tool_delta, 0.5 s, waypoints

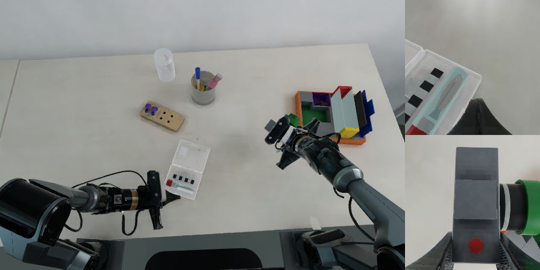R 257 744 297, 2 87 50, 59 -41 69, 36. L -87 812 138, 77 63 14, 17 1 -98, 0. Camera 860, -1 92 39, 100 1 0

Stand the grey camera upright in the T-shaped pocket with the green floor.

R488573515504483571464 L499501500500500499500
